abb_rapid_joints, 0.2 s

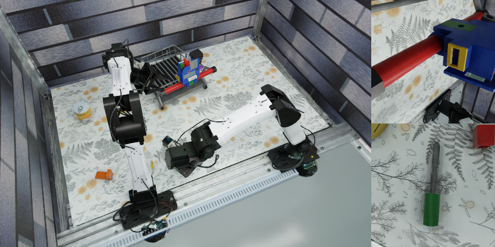R joints 87 121 96 -54 20 55, 84 141 68, 34 18 -92, 49 -87 1, 34. L joints -9 108 102 -71 53 -20, 364 110 221, 0 -80 -60, 9 -60 80, 50. Camera -344 303 955, 55 -22 -81, -38 -92 0
T_ROB_R: MoveAbsJ [86.6,120.6,96.2,-53.6,20.2,54.8], vmax, fine, tool0;
T_ROB_R: g_MoveTo 33.9;
T_ROB_L: MoveAbsJ [-9.2,108.3,101.7,-71.4,52.8,-20.4], vmax, fine, tool0;
T_ROB_L: g_MoveTo 49.6;

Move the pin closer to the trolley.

T_ROB_R: MoveAbsJ [84.1,125.0,104.8,-61.7,14.1,56.8], vmax, fine, tool0;
T_ROB_R: g_MoveTo 33.5;
T_ROB_L: MoveAbsJ [-8.6,108.8,102.4,-72.8,53.8,-19.4], vmax, fine, tool0;
T_ROB_L: g_MoveTo 49.8;
